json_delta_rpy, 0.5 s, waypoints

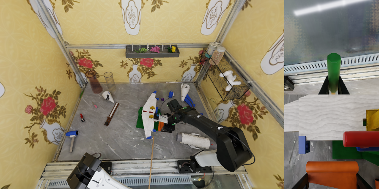R 230 -131 102, 7 44 -89, 98 -20 -2, 70. L -135 -10 103, 13 -2 -99, 18 98 1, 13. Camera -109 17 849, 64 -1 -77, -2 -100 0

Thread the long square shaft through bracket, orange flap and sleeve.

{"right": {"position": {"x": 1.8, "y": 7.1, "z": 1.5}, "rotation": {"roll": 0.4, "pitch": 2.2, "yaw": -6.6}, "grip": 0.71}, "left": {"position": {"x": -0.4, "y": -0.4, "z": 0.8}, "rotation": {"roll": -0.7, "pitch": -0.1, "yaw": -0.1}, "grip": 0.00}}
